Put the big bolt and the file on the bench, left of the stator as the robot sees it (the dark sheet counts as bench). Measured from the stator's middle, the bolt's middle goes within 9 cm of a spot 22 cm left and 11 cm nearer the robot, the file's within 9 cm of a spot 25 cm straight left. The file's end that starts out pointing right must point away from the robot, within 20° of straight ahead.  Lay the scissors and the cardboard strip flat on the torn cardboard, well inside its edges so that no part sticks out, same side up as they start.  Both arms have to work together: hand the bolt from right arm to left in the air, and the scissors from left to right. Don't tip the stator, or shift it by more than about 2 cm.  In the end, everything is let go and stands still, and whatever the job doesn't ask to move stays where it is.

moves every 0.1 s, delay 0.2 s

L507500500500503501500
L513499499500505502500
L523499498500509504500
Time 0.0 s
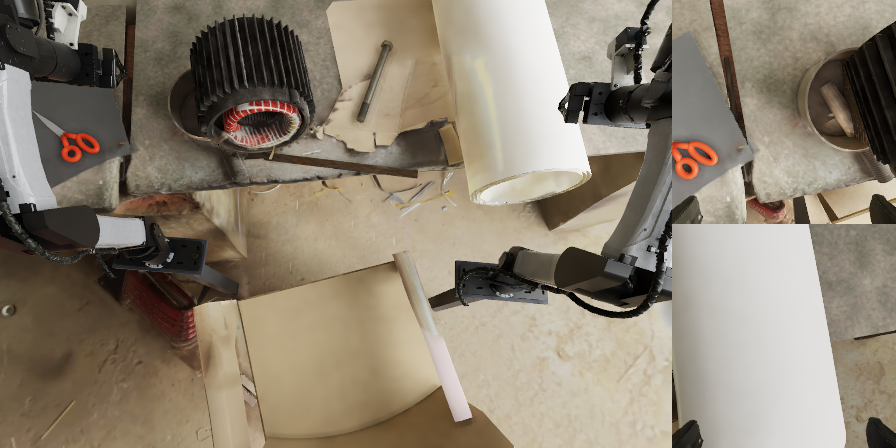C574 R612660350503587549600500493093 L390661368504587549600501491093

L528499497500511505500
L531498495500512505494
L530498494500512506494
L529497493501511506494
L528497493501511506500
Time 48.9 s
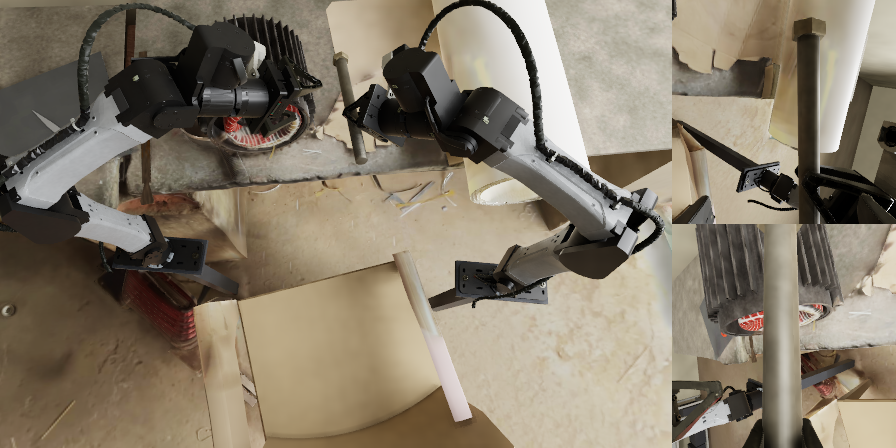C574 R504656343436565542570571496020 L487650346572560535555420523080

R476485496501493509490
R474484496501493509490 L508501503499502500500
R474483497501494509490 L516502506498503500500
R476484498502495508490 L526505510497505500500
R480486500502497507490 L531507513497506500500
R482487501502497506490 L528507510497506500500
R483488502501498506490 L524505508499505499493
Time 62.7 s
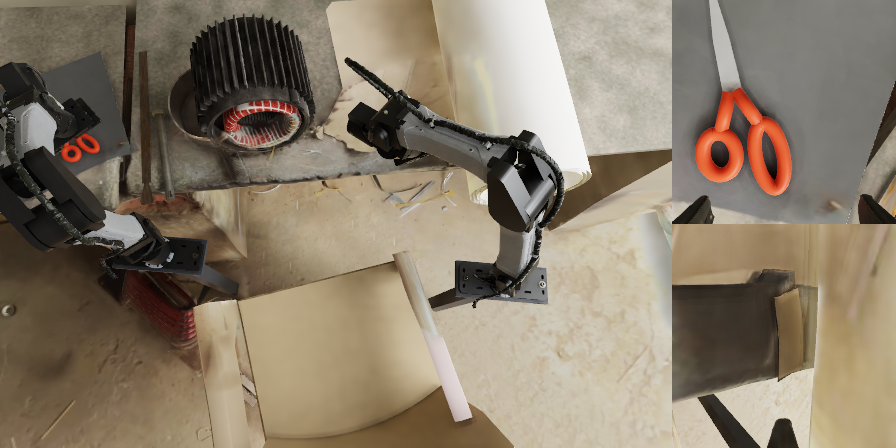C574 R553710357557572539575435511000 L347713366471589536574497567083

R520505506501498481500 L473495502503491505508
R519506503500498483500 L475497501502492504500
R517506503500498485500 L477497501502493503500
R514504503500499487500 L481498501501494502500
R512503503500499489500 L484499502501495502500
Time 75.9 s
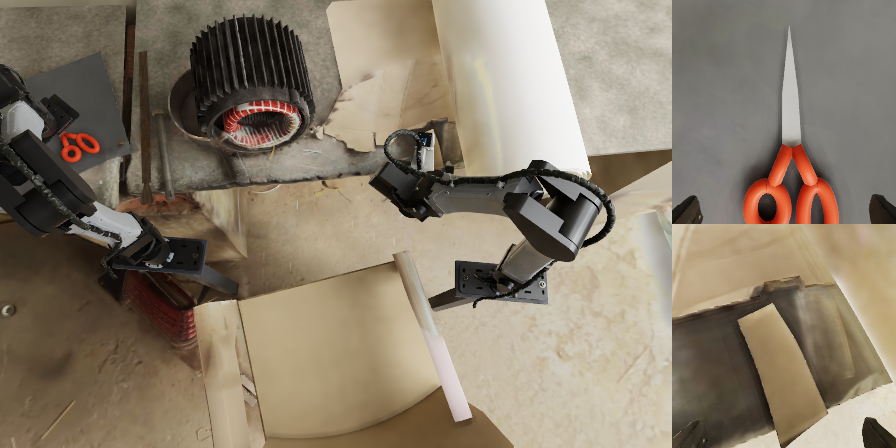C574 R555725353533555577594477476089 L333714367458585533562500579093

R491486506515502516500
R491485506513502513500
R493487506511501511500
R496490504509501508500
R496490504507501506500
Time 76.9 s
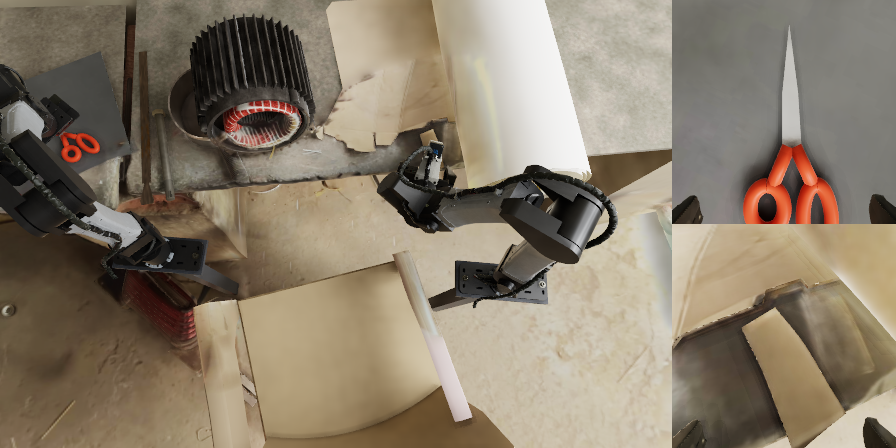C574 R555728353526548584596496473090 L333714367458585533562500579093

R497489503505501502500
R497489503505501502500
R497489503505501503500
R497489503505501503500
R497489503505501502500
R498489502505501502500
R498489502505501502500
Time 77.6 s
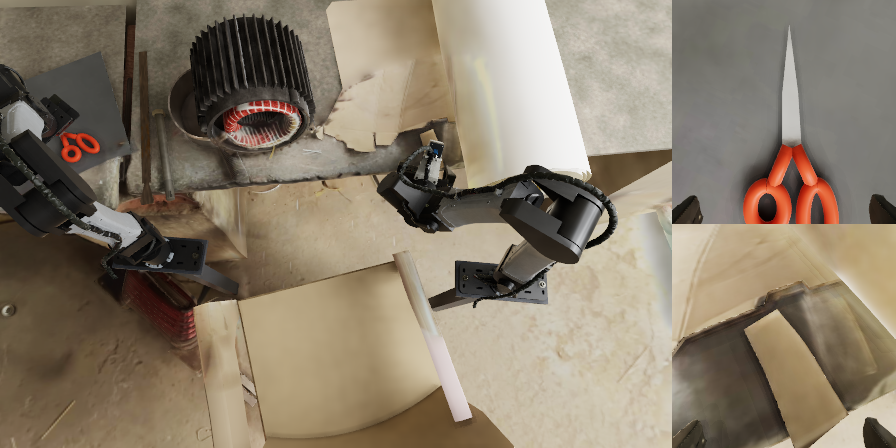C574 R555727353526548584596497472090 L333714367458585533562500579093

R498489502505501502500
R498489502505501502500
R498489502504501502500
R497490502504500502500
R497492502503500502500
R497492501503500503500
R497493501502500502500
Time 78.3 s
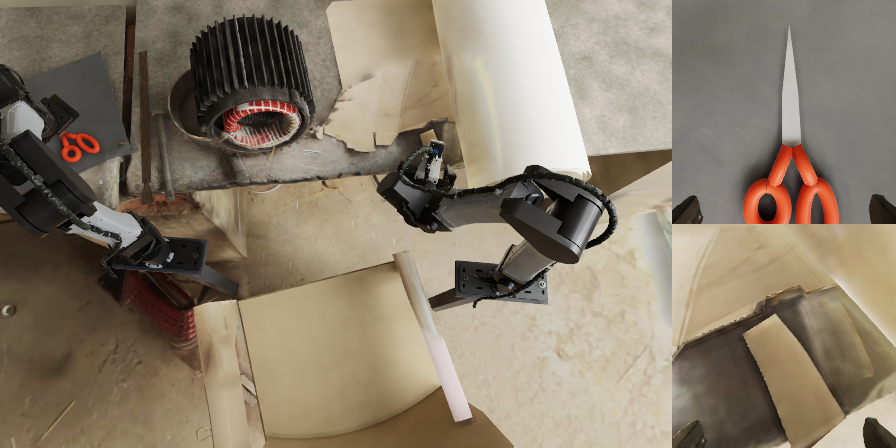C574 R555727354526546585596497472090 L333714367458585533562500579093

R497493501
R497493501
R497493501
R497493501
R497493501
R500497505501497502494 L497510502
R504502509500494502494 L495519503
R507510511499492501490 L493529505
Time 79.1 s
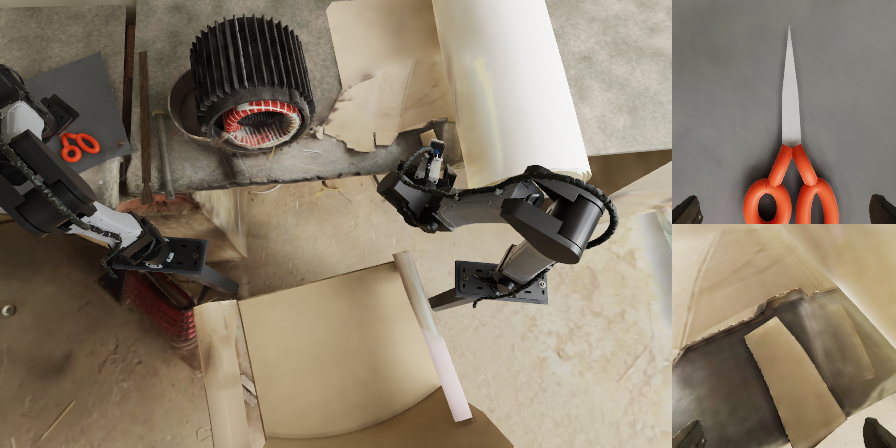C574 R555726354526545585596498472089 L333714367458585533562500579093

R505513513498491502494 L494532503
R498511513498490503500 L495529503
R494512513498490503500 L495522503502500502500
R494515511498491502500 L496516504503500502500
R495516509498492502500 L497514503503501502500
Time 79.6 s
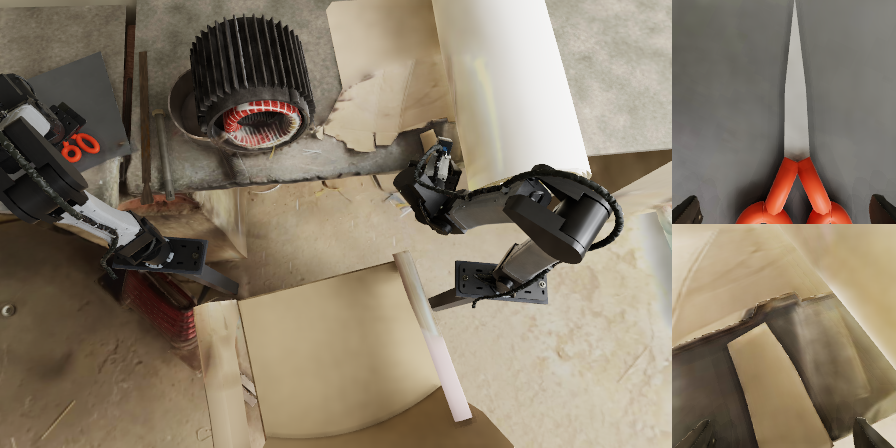C574 R559728357521545587597499477078 L331724367459586531561500579093

R495513507498493502500 L498511502
R494510507499495502500 L499511501
R494510506499496502500 L501511501
R495512506498496502500 L502513500
R497512506498497502500 L503514499
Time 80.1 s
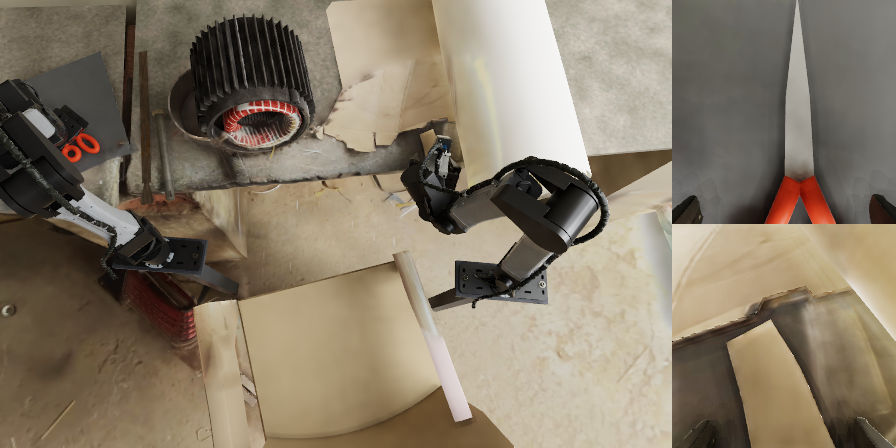C574 R559732359517546587598499482078 L329728369457584533560500580093

R497512504498497501500 L502511499
R497511501497496500500 L502508499
R498511499496496500500 L502506500
R498512499496496500500 L503506499
R499512499496497500500 L503507498
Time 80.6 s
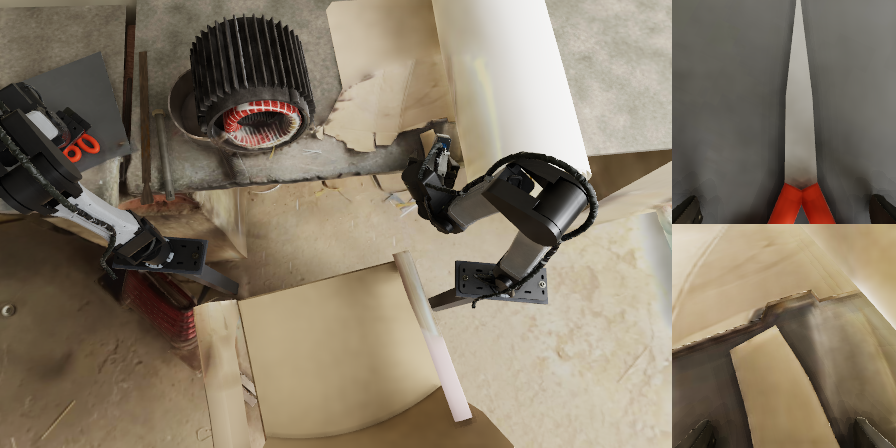C574 R559732361516544588598501482078 L329730369457584533560499580093

R499513498496497500500 L504507498
R499512498496497500460 L504507498499501499460
R499512498496497500460 L504507498499501499460
R500513498495497499460 L504507497499501499460
R500513498495497499460 L504507497499501499460
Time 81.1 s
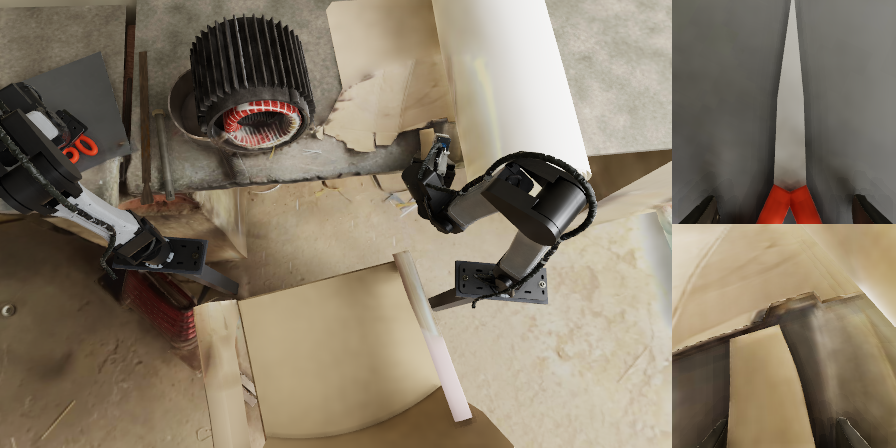C574 R558732361515544588598501483050 L329730369457584534561499580073

R500513498495497499460 L504507497499501499460
R500513497495497499460 L504507497499501499460
R500513498495497499490 L504507497
R500513498495497499490 L504507497
R500513498495497499490 L504507497
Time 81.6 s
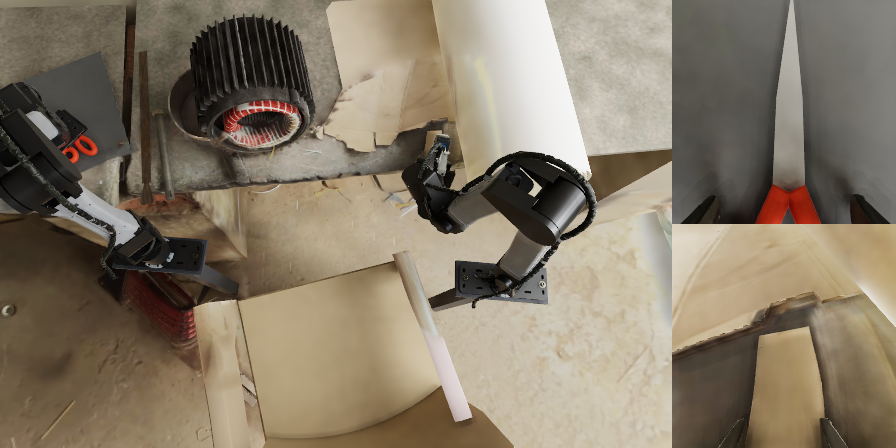C574 R558732361515544588598501483041 L329730369457584534561499580072

R500513497495497499490 L504507497
R500513498495497499490 L504507497
R500512498495497500490 L504507497
R500512497495497499490 L504507497
R500512497495497499490 L504507497
R500512497495498499490 L504507497
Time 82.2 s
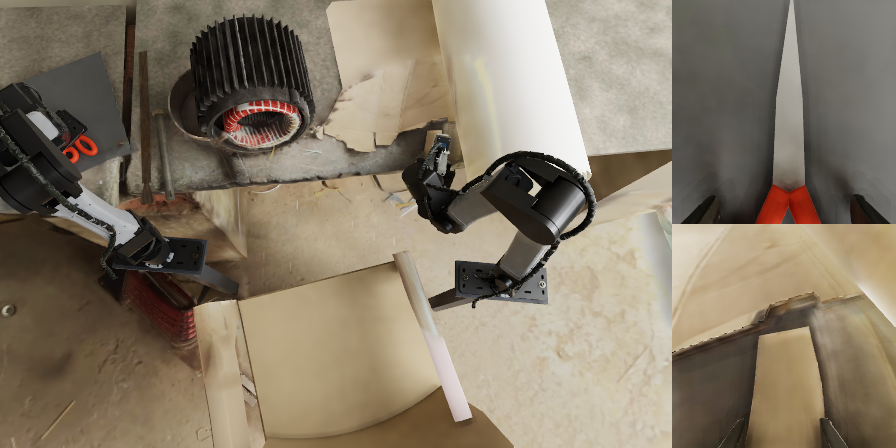C574 R558732362515544589598501483041 L329730369457583534561499580072

R500512497495498499490 L504507497
R500512497495497499490 L504507497
R500512497495497499490 L504507497
R500512497495497499490 L504507497
R500512497495497499490 L504507497
R500512497495497499490 L504507497
R500512497495497499490 L504507497
R500512497495498499490 L504507497
R500512496495498499490 L504507497
R500512497496498499490 L504507497
R500512497496498499490 L504507497
R498505492496498499490 L506498498498502500490
R496498487495498499490 L509489498498503500490
R493488482495498499490 L518475501498506502490
R490478480496498500490 L525462503498510504490
R486468484 L531454508499513507490
R485461490 L531452511501515509490
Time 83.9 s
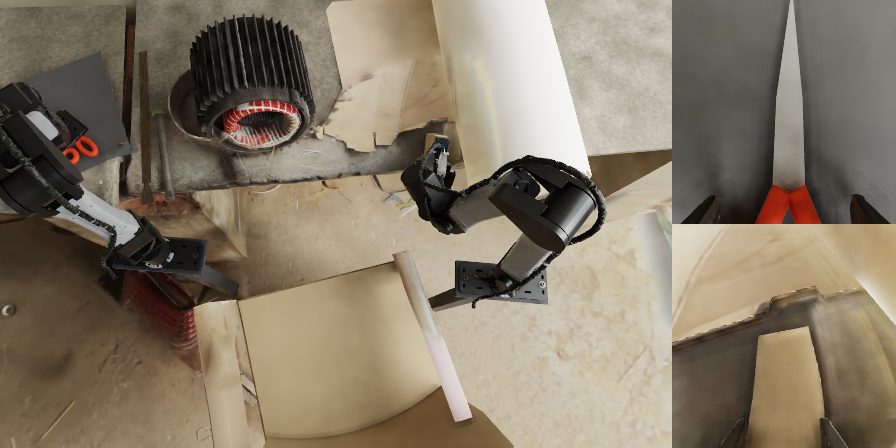C574 R557731359514547587599499485040 L331728368458584534562500578072

R486459503 L530458509500515509490
R488459512501502499490 L529463508500515509490
R493469524 L529466507499514509490
R495476533 L528467507500514509490
R498484540501500498490 L528468506500514509490
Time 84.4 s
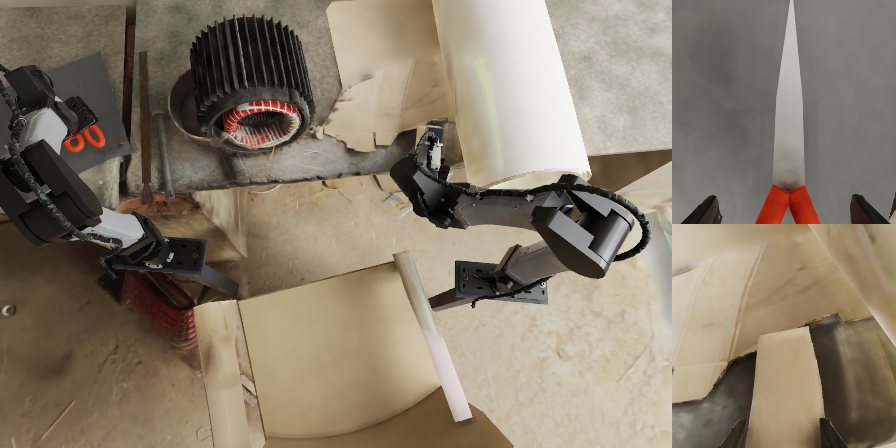C574 R550718358510548587599501488040 L344714372459581542576504565072

R494490543501498498490 L527467506501514510490
R491493545502496500490 L527467507502515510490
R488490547503495502490 L527466508502515510490
R486488549504495503490 L527466508502515510490
R485487550505495503490 L527465508503515510490
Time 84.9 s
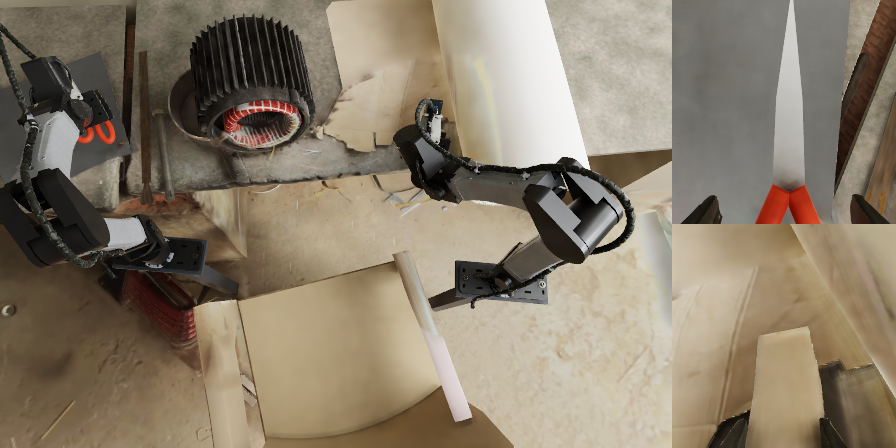C574 R552716373515550585599496485040 L356706374462578549587511549072

R486489550505495503490 L527461510504515510490
R488492549505496503490 L526459510505515511490
R489495548505496503490 L526458511505515510490
R489498548505496503490 L527459510505515510490
R490505544505496503490 L527459509504514510490
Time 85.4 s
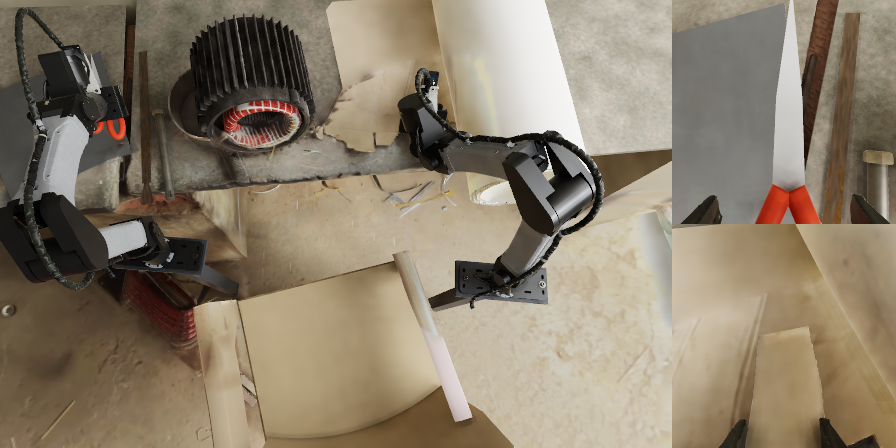C574 R551718391513550585599497487040 L368699376467576556594519529072

R491511540505497503490 L528459509504515510490
R492515530505497503490 L527459508505515509490
R492515522506497503490 L527459508505514509490
R492509516506498504490 L528458507505515509490
R492504514507498504490 L529457508505515508490
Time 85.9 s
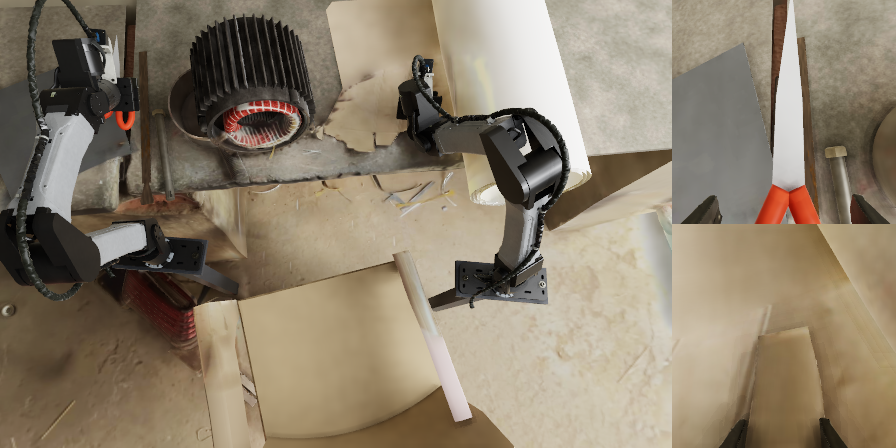C574 R551727403512552585599496489040 L380690380474573563596527509072

R494506511505499503490 L529458507505515508490
R495509509504499502490 L529461507505515508490
R496508507502499502490 L530463507504515508490
R498507505 L530465507503515508490
R498507504 L531465508503515508490
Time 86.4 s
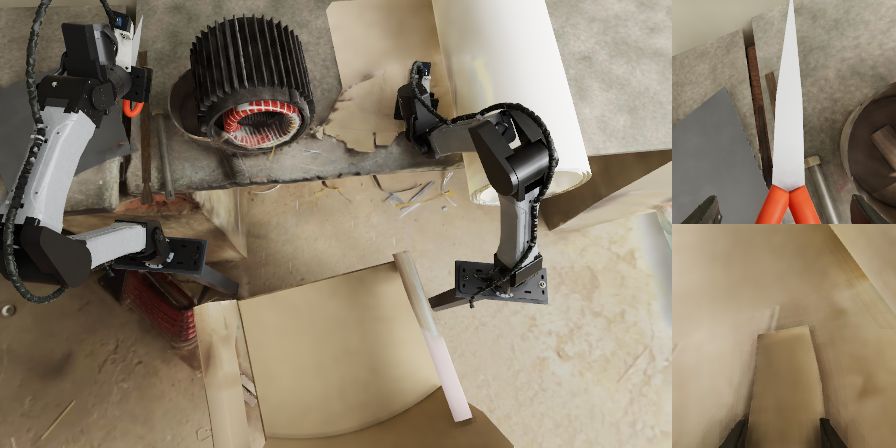C574 R550730406509547588599499490040 L393679382482570570593534490072

R499507503 L531465507504516508490
R499507503500499500517 L532465506504516508490
R499507503500499500517 L532465506504516508490
R499507503500499500516 L533465506505516508490
R497507502 L533466506505516508490
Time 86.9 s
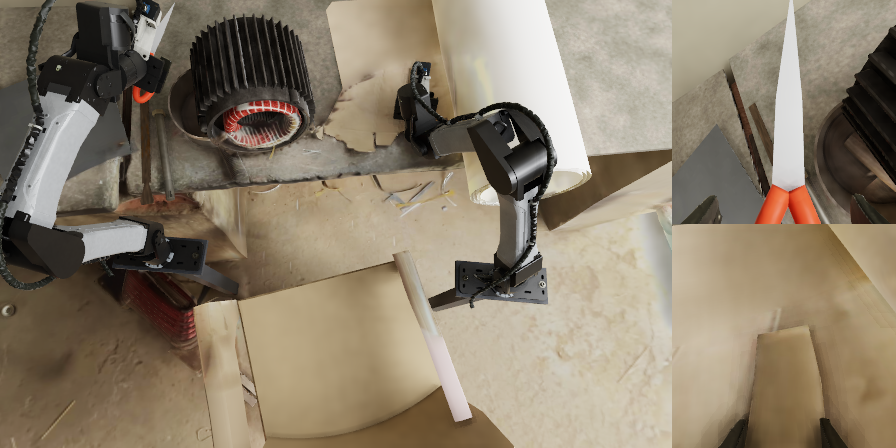C574 R550730406510546588599500489048 L406670385492568573586541470072

R496499499 L534467506505517508490
R495491496 L535467506505517508490
R491481488502497499500 L536468506505518508490
R489470480505496498500 L537469505505518508490
R486464474509496498500 L539470505505519508490
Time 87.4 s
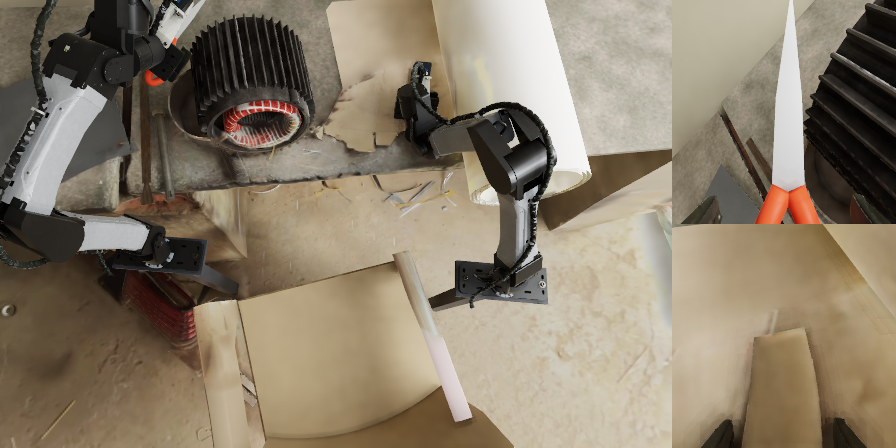C574 R550730406510546588599500489056 L420661387503567574573549453072

R483459474513496499500 L540470505505519508490
R484458476516497500500 L542472504506520508490
R488459477518497500500 L543474504506521507490
R490457477519497500500 L545476503505522507490
R491455477519497501500 L546476504505522507490
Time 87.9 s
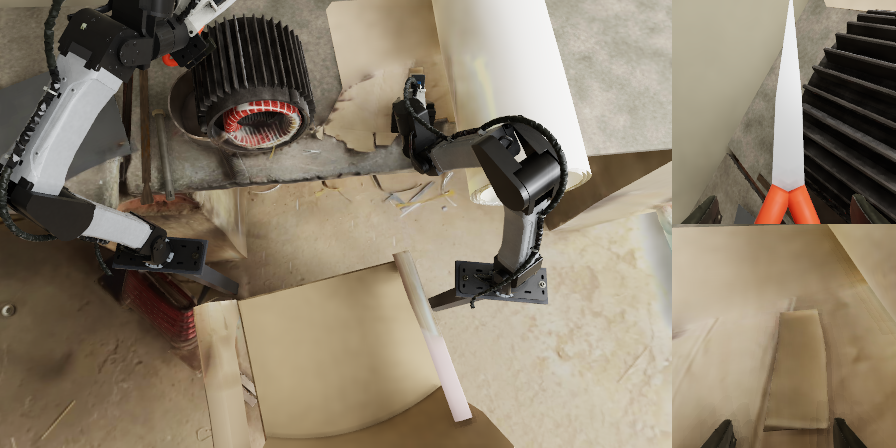C574 R546725395506542590600494496056 L436654390513566574554558439072

R493450476519496501500 L548478503505523507490
R495447476520495501500 L548482502505523507490
R498443476519492499500 L546485501505522506490
R500440477518490497500 L545486501505522506490
R499446483515491497500 L535487499505518504490
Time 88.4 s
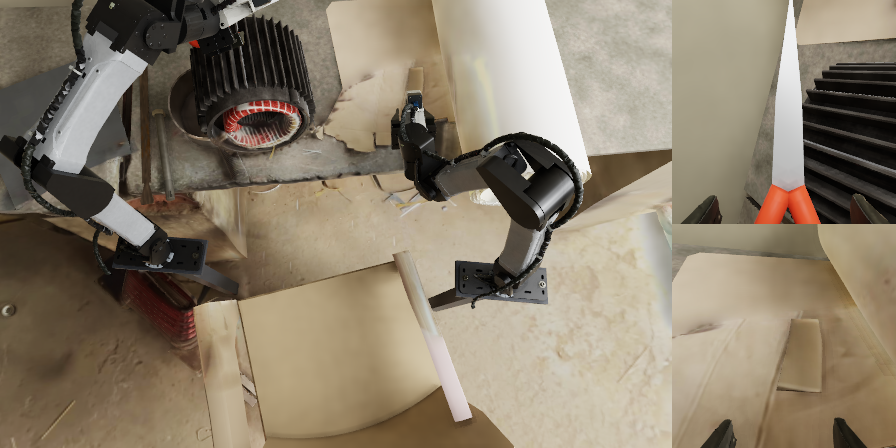C574 R544717383500530596599488504056 L453650393525566571530564429072

R498445486513487495506 L537488499505519504490
R498447487511484491506 L541490499505520504490
R501448488510481487500 L548492501506522503490
R503449490509479484500 L552497501505524503490
R505457493507478482500 L551500500505524503490
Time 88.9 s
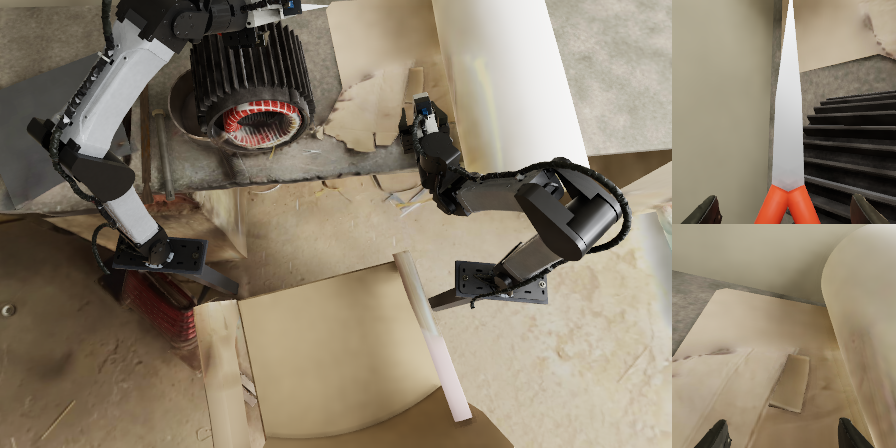C574 R545699376488517598596478515062 L467651395534567566507568427072

R504463493506477480500 L551498501505524501490
R501468493505476479505 L550500500505523499490
R497468493505475479505 L550501499505523497490
R493464494506474481500 L550503499505522495490
R491460494507474482500 L552501500506522492490
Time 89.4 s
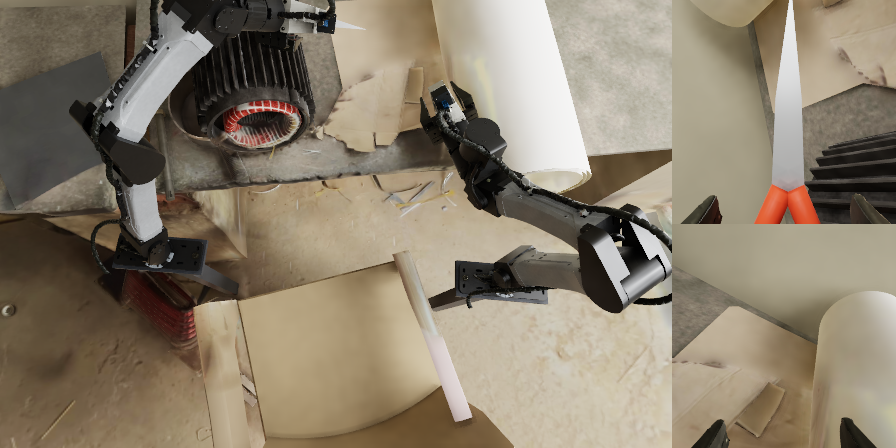C574 R552684375471515595584457533065 L484658396545570556483568428072

R488463494507474482500 L553499501506522488490
R485468493506475482500 L552497500506521486490
R486476492505479487500 L542492499505516487490
R486479492505480488500 L538495497504515488490
R487480493505482489500 L535496496503513488490
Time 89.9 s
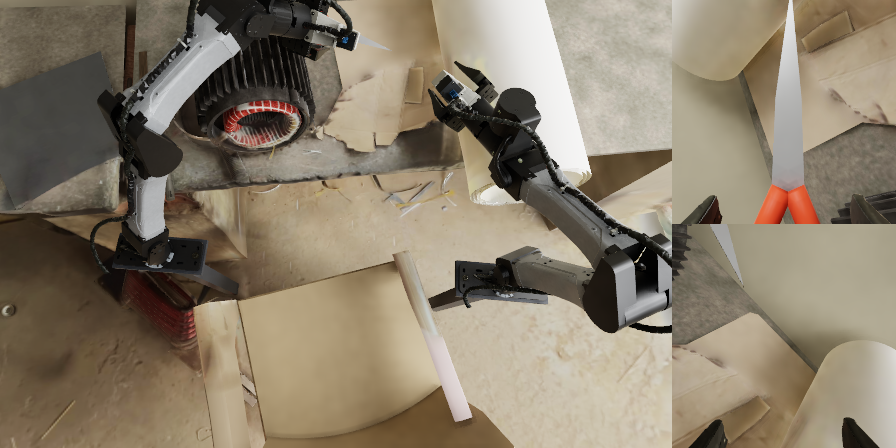C574 R551672375451520585562440550066 L498666398559568544471569433072

R488476495505483490500 L533497496503513488490
R486477497506483490500 L530496495502511489490
R486481497505484491500 L527494495502510489490
R487485497504486492500 L523492495503509490490
R490486497504489494500 L520491495503508491490
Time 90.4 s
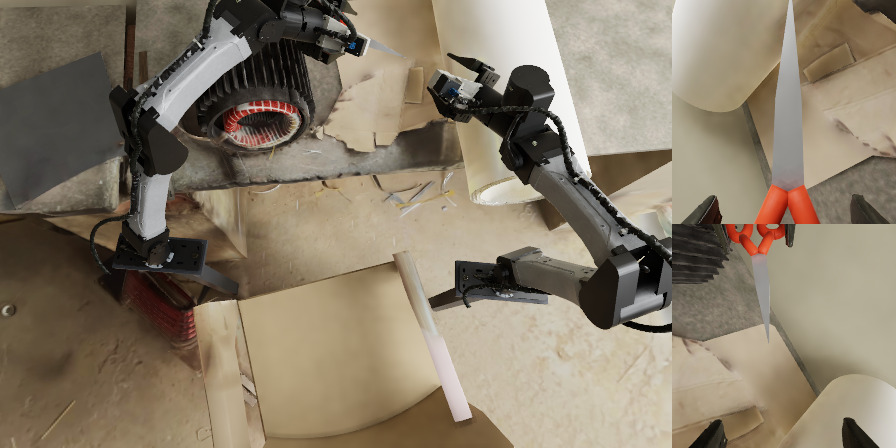C574 R548668375439526575542431559066 L506670398568563537470570436072

R491486499504491496500 L516488495503506492490
R491487501504493498500 L514486495503505493490
R490487503504493498500 L512487495503504494490
R490486503504494499500 L511487495502504495490
R492484502504495500500 L511488495502504495490
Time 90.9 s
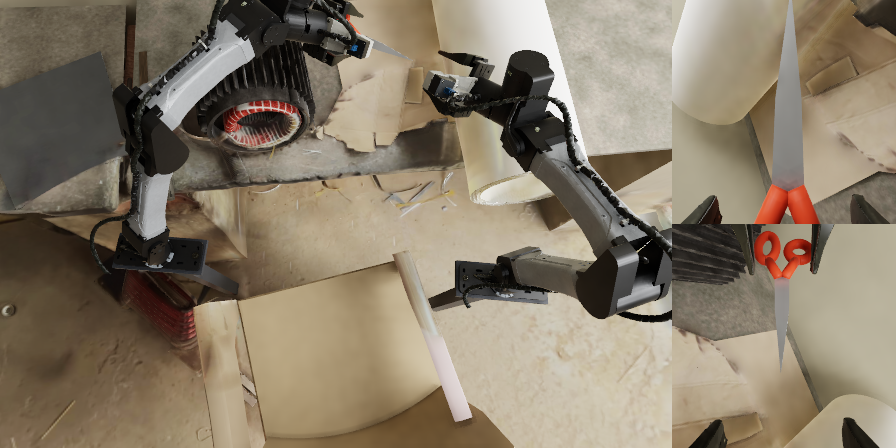C574 R545667375434531568530428563066 L509671398572560535470572437072

R494484500505496501500 L511488495502504495490
R495484499504497502500 L511487495502504495490
R495485499504497502500 L511487495502504495490
R495484499504498502500 L511487495502504495490
R495484499504498502500 L510487495502504495490
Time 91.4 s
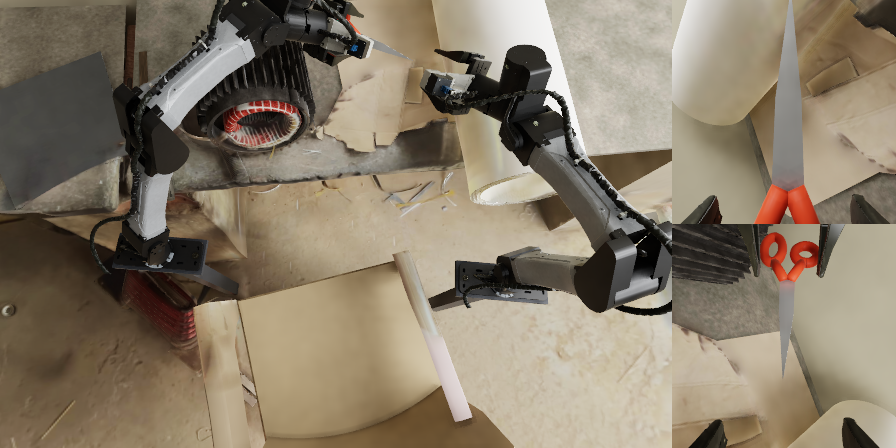C574 R544668376433533566527428563066 L509671398572560535470572437072

R496484500504498502500 L510486495503504495490
R497484500504498502500 L509486496503503495490
R497484500504498502500 L509486496503503495490
R496484500505498502500 L509487496503503496490
R496483500505498503500 L508488496502502496490
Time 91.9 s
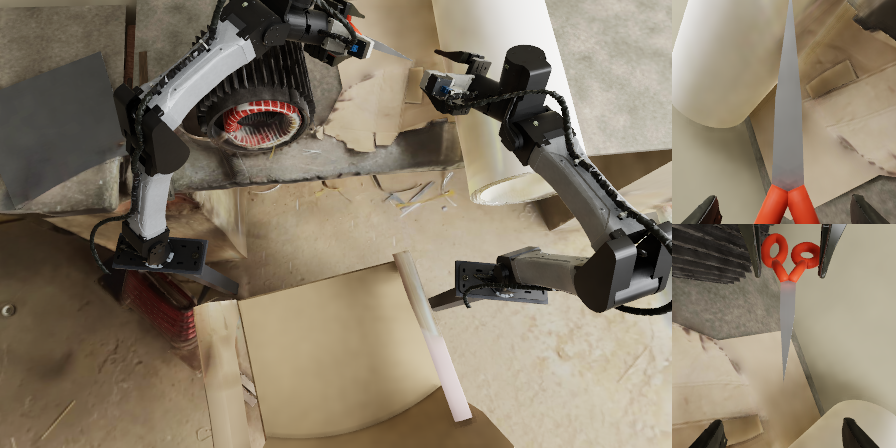C574 R544668376433533566527428564066 L509671397573560534470572437072

R496483500505498503500 L508488496502502496490
R496483500505498503500 L508488496502502496490
R495483500505498503500 L508488496502502496490
R495483500505498503500 L508488496502502496490
R496484500504498502500 L507488496502502496490
R497484500504498502500 L505489498502502497490
R497484500504498502500 L502491499
R497486500504499502500 L500492500
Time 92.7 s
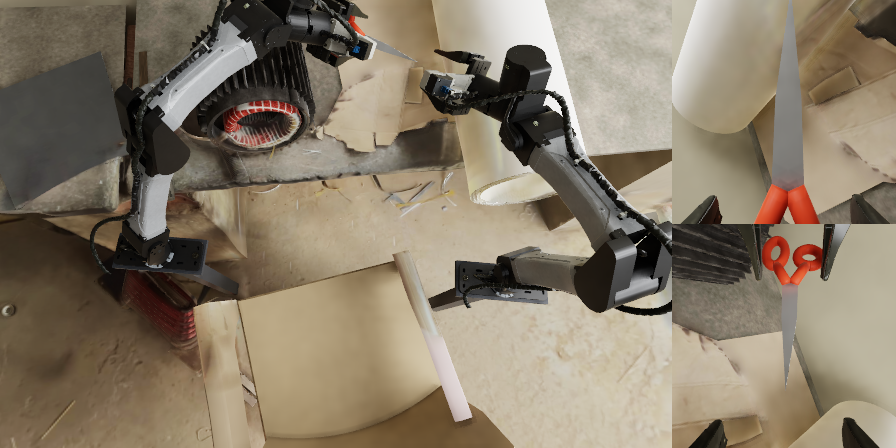C574 R544667376432533566527427563066 L511670396574558533470573438072

R497487500504499502500 L500495500
R497487500504499502500 L500495500
R498487501504499502500 L500495500
R498487501504499502500 L500495500
R498487501504499502500 L500495500
R497487500504499502500 L500495500
R491490506504499502500 L500495500
R485493511503499502500 L499495500
R477498518503499502500 L499495500
R473501522503500502500 L499495500
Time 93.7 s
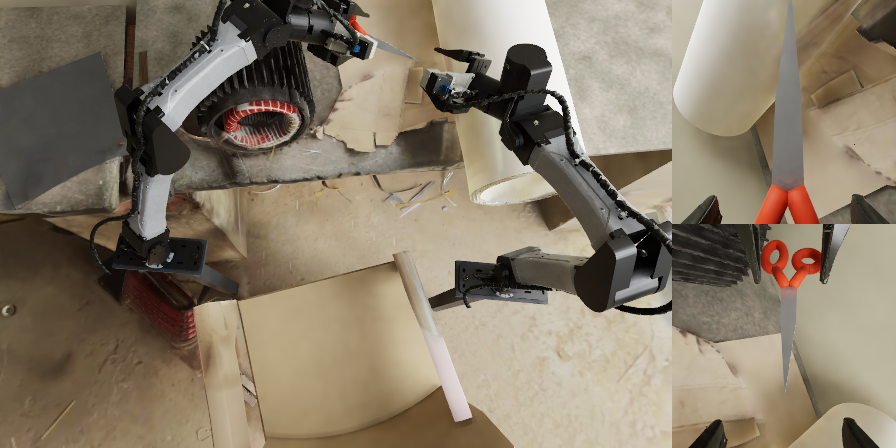C574 R543667376432532566527427563066 L512669396575557533470573439072

R480497517503501502500 L499495500
R483494517503502502500 L499495500
R484490516504502503500 L499495500
R483491516504502503500 L499496501
R487494511503501503500 L499496500
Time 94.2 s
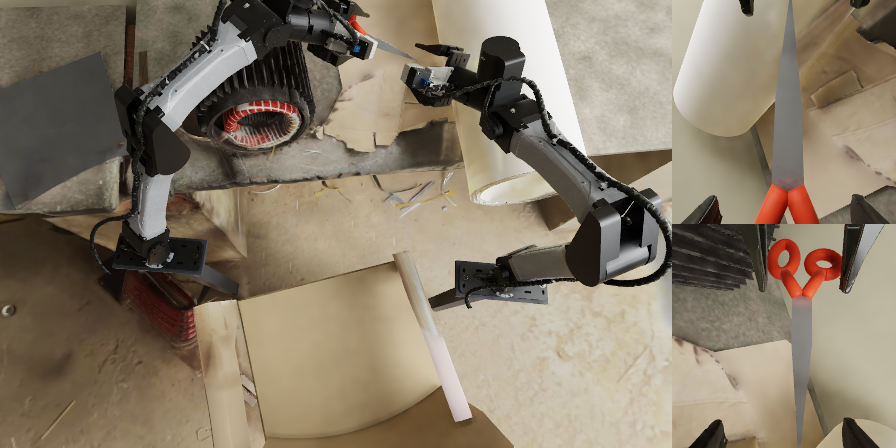C574 R535671383431533564524427564066 L512669396575557533470573439072

R490494510502502503495 L499496501
R490492509502502503495 L499496500
R489491510502501503500 L499496500
R490492509502501503500 L499497500
R491494508502501503500 L499497500
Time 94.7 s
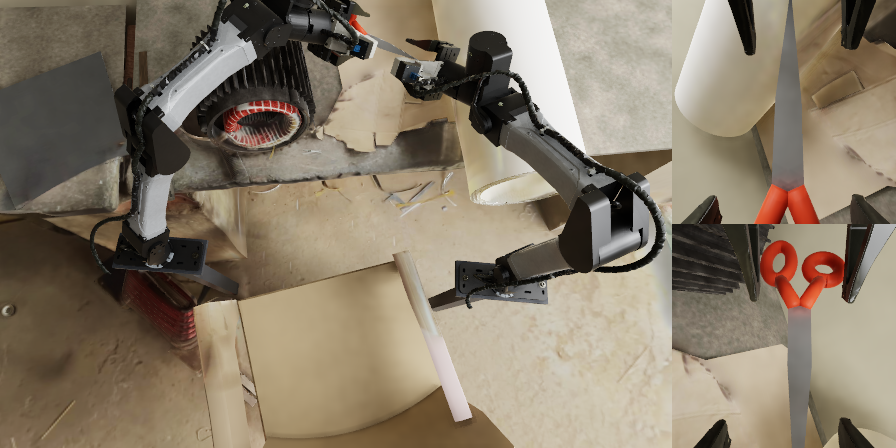C574 R531672386431532565525426563062 L512669396575557533471574439072

R491494507502501503500 L499498500
R489494508502501502500 L499497500
R491492507502501502500 L499497500
R493491505502501502500 L499498500
R496491503502501503500 L499498500
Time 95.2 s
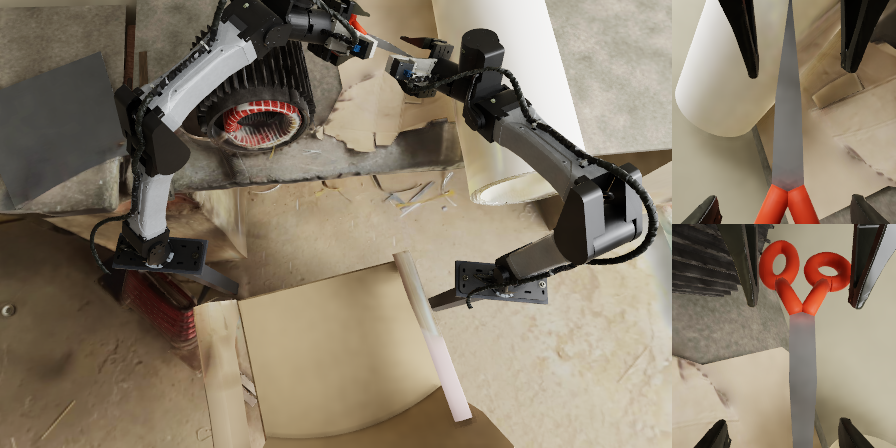C574 R529673389431532565525426563062 L512668396575557533471574439072

R496491503501501503460 L499498500
R496492503501501503460 L499498500
R496492502501501502460 L499498500
R495495500500500502474 L499496502
R495496500500500502475 L499496502
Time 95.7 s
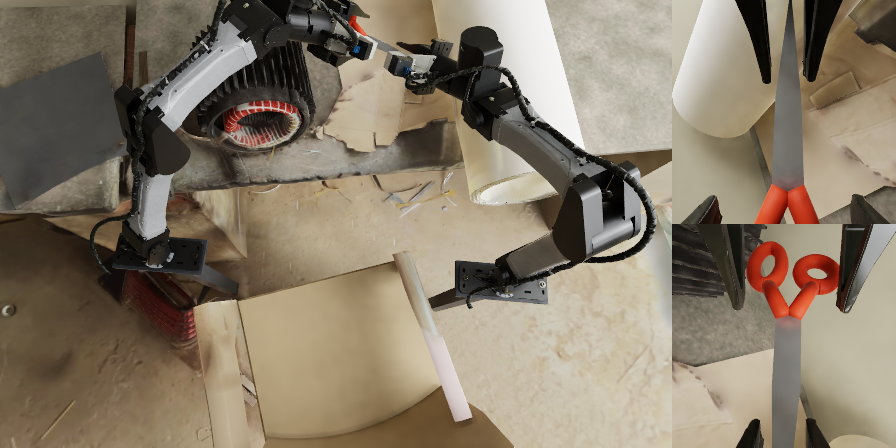C574 R529672390432531566526425561026 L512669396575558532470573439072

R495496500500500502475 L499496502
R495496500 L500496502
R495495500 L500496502
R495496500 L500496502
R495496500 L500496502
R495496500 L500496501
R495495500 L500496501
R496495500 L500496502
R496496500 L500496502
R496496500 L500496502
R496496500 L500496502
R496495500 L500496502
R496496500 L500496501
R496496500 L500496501
R496496500 L500497501
R496496500 L500497501
R496496500 L500497501
R496496500 L500497501
R497496499 L500497501
R497496499 L501497501
R497496499 L501497500
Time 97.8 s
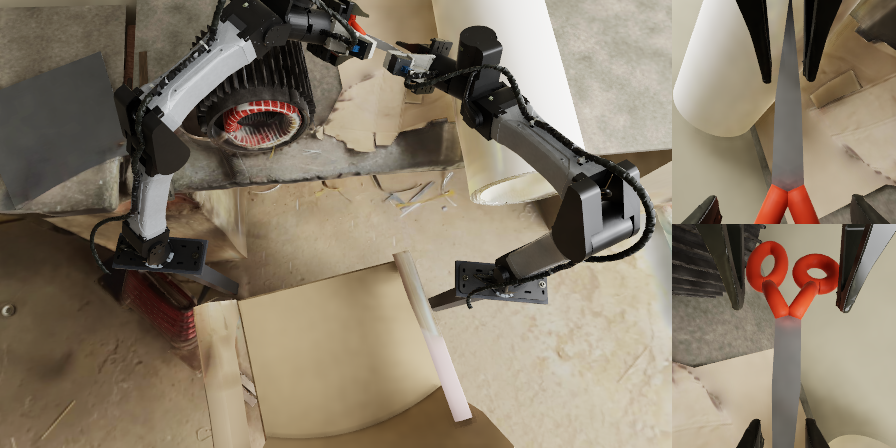C574 R529672390432531567526425561026 L511669396575558532470573439072

R497496499 L501497500
R497496499 L501497500
R497496499 L501497500
R498496499 L501497500
R498496499 L501497500
R498496499 L501497500500499499522
R498496499 L501497500500499499522
R498496499 L501497500500499499520
R502496501 L498504497
R503498500 L497507496498500503500
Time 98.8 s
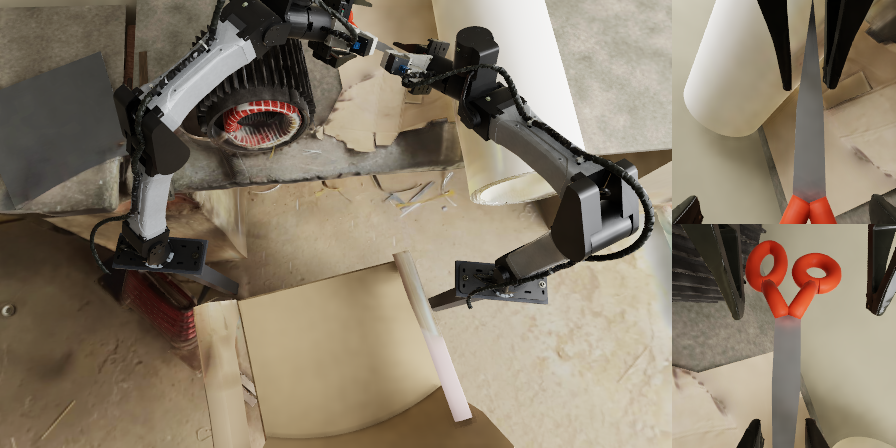C574 R527672390432530566528427562026 L512667397577555534473576441093

R503498500 L497507495498500503500
R503498500503499499490 L489502492498500503500
R503498500 L482496488497500503500
R507507503501500499490 L471491484497500503500
R512517506500502499490 L463489482497501503500
R514531510496507502490 L459491480496501504500
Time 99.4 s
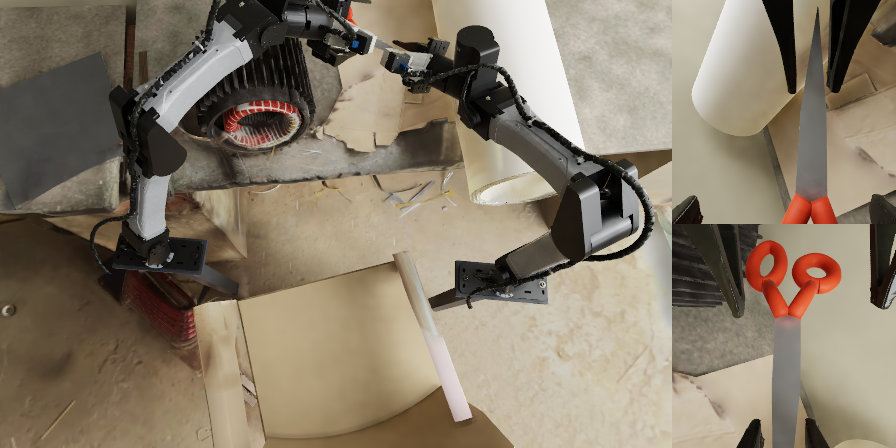C574 R527671390431529566529427562026 L511663396577553535474577442093

R513542513492512504490 L457496483495501505500
R513544516489517507490 L457504483493502507500
R511537517489521509490 L458512482491503509500
R511530516490523511490 L460517482490503509500
R508526514490524512490 L462519481490503509500
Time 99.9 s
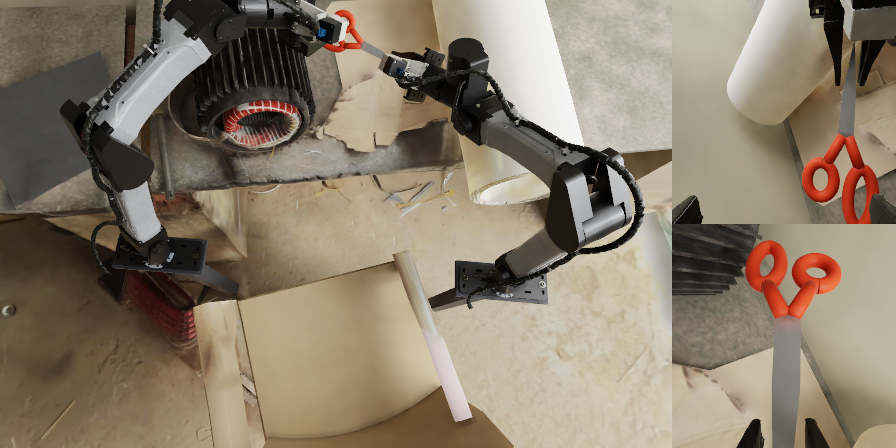C574 R528683392435533569538435566026 L498647391579546539479581446093

R509527515490524513490 L468522482489503509500
R512530516489525513490 L473523484489503509500
R513533516489525512490 L482528488489503509500
R513534515489526512490 L488531491489503508500
R513533514490525512490 L492531492490503508500
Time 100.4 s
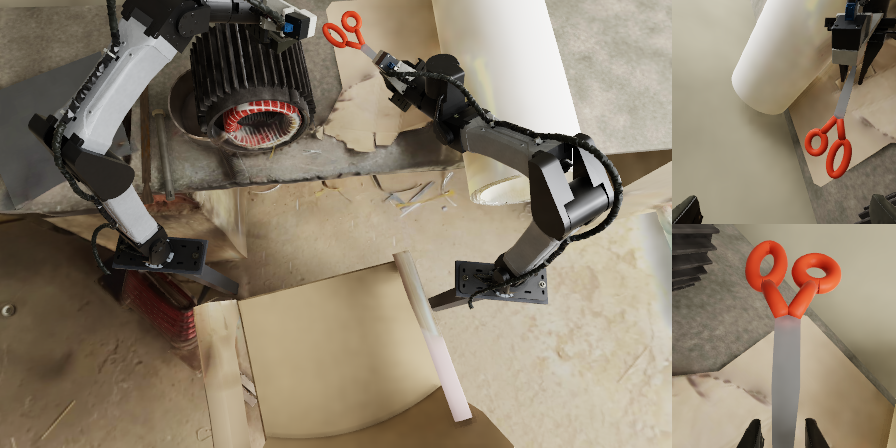C574 R526694396447536577562454564026 L487642388579547539478581446093

R512531514490525512490 L492529493491502507500
R512529515491526512490 L492529493491502507500
R511526516492526513490 L492529494491502507500
R510522517492526513490 L492528494491502507500
R511519516493526513490 L492528494491502507500
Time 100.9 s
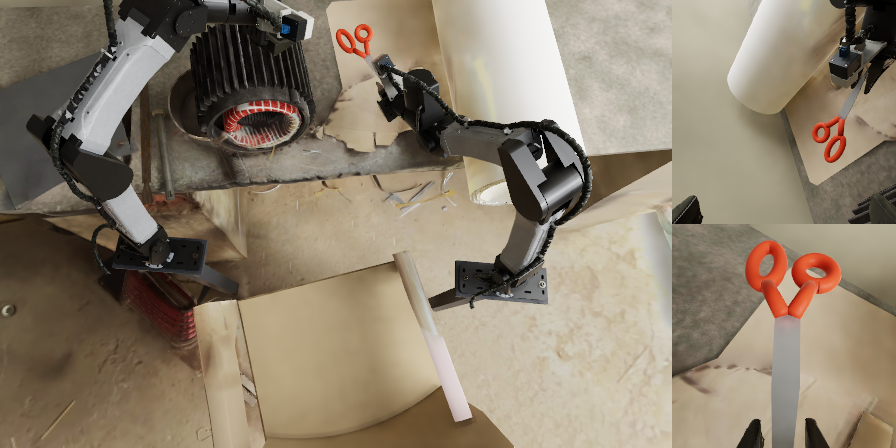C574 R526711398463544582582475551026 L486643387579548538477580445093

R512522516493525512490 L492528494491502507500
R513529513491524511490 L492528494491502507500
R514533510492520507490 L492528494491502507500
R515533507494517504490 L493526494491501507500
R515527504497513501490 L495521495493501505500
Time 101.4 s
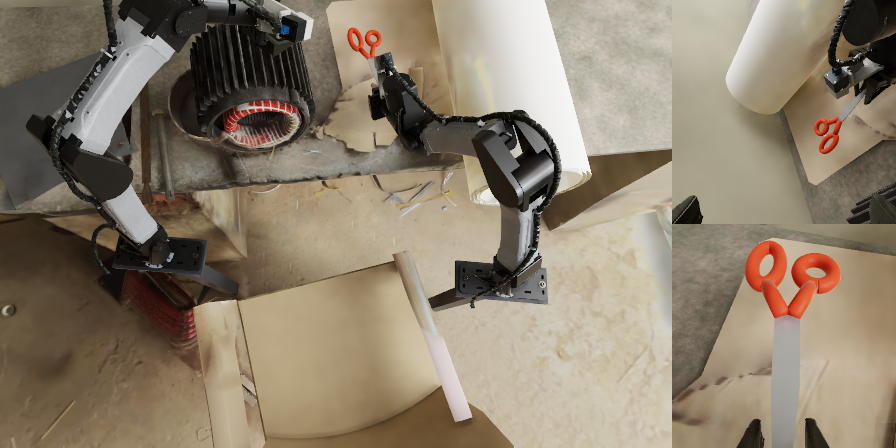C574 R525721403476548584595496530026 L485644387578550537476580444093

R514520504499509499490 L498514496495501504500
R512514505501507498490 L499512498496501503500
R512511506503506498490 L499509498497500502500
R512510506502505497490 L499508499497500502500
R513510504501504496490 L500508499497500502500
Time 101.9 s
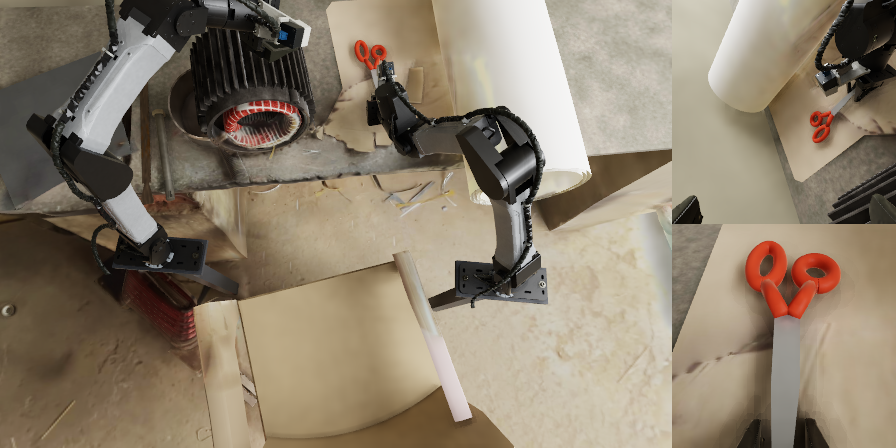C574 R526730403482553583598503520025 L484647386577554534473576441093

R514510503500503495490 L500508499497500501500
R514510502500503494490 L500508499497500501500
R514510502500503494527 L500508499497500501500
R514510502500503494527 L500506500
R514510502500503494523 L500505500
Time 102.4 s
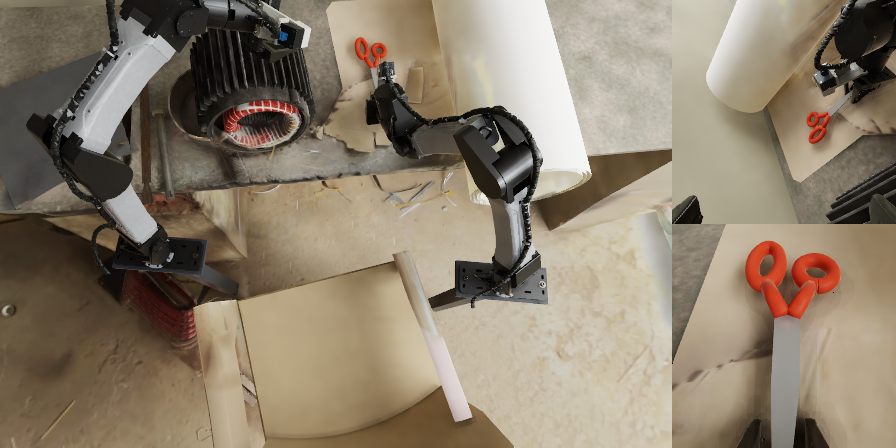C574 R525730404482551584598505519027 L484648386577555534472576441093

R516513501498503493500 L499505500
R516513501498503493500 L499505500
R516512501498503493500 L499505500
R516512501498503493500 L500505500
R516513500498503493500 L500506500
R517504498498503493500 L500505500
R518496495498503493500 L500505500
R519483489498503493500 L500505500
R520469484499503493500 L500505500
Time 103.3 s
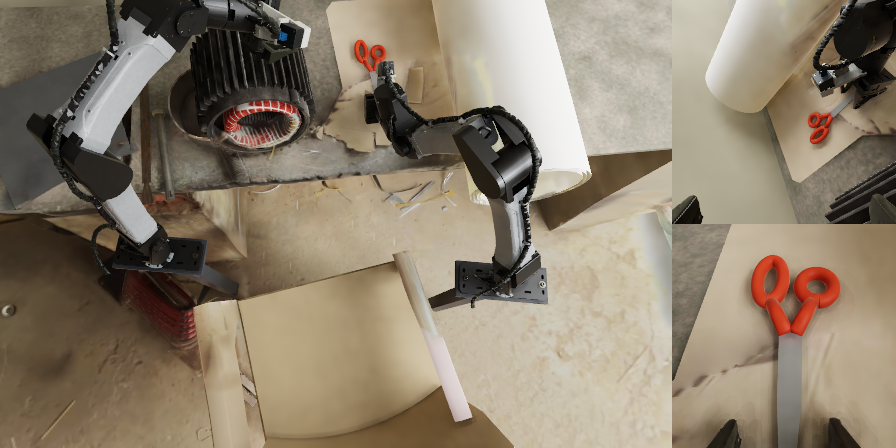C574 R525730404481549585598505519051 L484648386577555534472576441093

R519469485499503493500 L500505500
R519472483499503493500 L500505500
R521484482497503492500 L500505500
R523491481495503490500 L500505500
R522498485496503490500 L500504500
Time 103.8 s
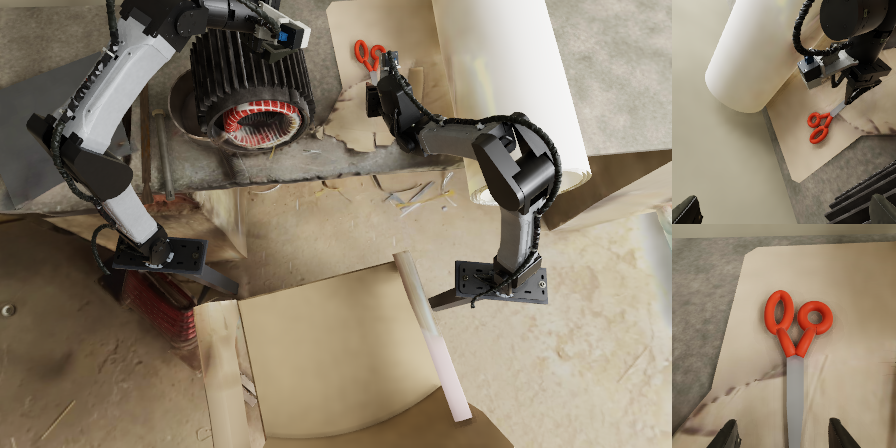C574 R524716401480547586598507519051 L484648386577555534472575441093

R521498487497503491500 L500504501
R521499487497503491500 L500503501
R521499486496503491500 L500503501
R520497487497503492500 L501503501
R520498489498503492500 L501503501
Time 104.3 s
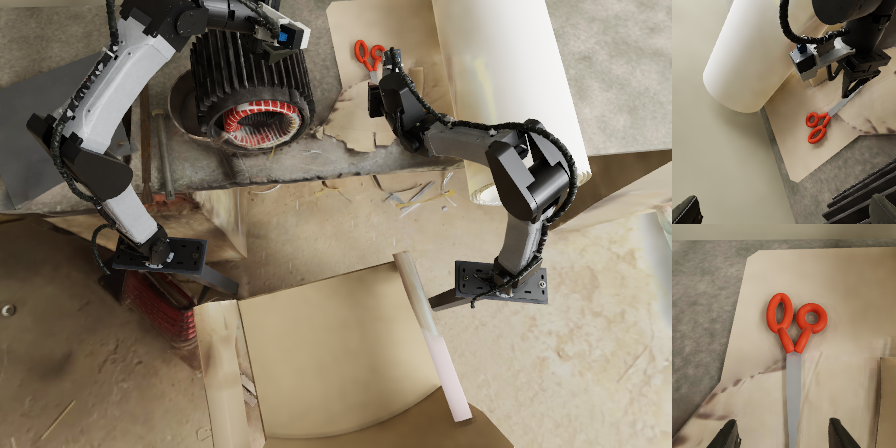C574 R525711398480548585598506519051 L484649386576555533472575440093

R520500490498503492500 L501503501
R521502490497503491500 L501503501
R521502489497503491500 L501503501
R520501489498503492500 L501503501
R519503491498503492500 L501503501
